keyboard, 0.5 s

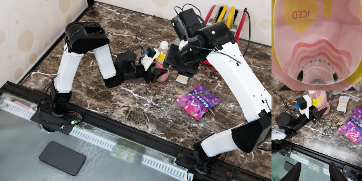R 120 640 600, -24 88 41, 91 35 -20, 48. L 110 854 806, 90 17 40, 41 1 -91, 55. Camera 929, 0 79 62, 100 0 0

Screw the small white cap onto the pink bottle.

L> f2 z39
